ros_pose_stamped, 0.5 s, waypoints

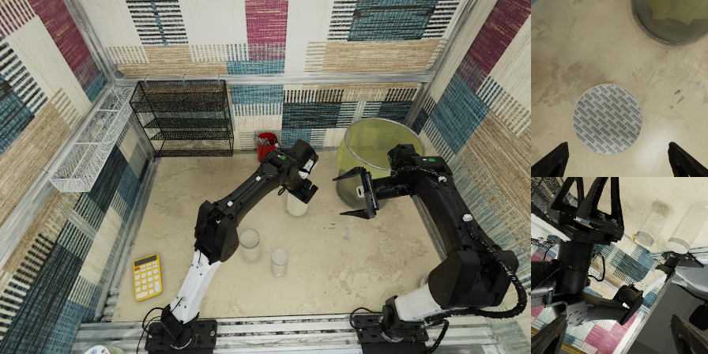R 282 -160 295, 9 90 -42, -83 -16 -53, 94. L 408 -68 159, 30 -31 -90, -70 -71 1, 93. Camera -120 56 885, 63 -1 -78, -3 -100 -1
right_pose: {position: {x: 0.2819, y: -0.1595, z: 0.2951}, orientation: {x: -0.730, y: 0.419, z: 0.220, w: 0.493}}
right_gripper: {position: 0.0937}
left_pose: {position: {x: 0.4078, y: -0.0675, z: 0.1591}, orientation: {x: 0.902, y: -0.370, z: 0.203, w: 0.090}}
left_gripper: {position: 0.0929}

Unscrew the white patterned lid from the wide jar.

right_pose: {position: {x: 0.2818, y: -0.1595, z: 0.2951}, orientation: {x: -0.730, y: 0.419, z: 0.220, w: 0.493}}
right_gripper: {position: 0.0940}
left_pose: {position: {x: 0.4280, y: -0.0778, z: 0.1595}, orientation: {x: 0.904, y: -0.346, z: 0.232, w: 0.093}}
left_gripper: {position: 0.0937}
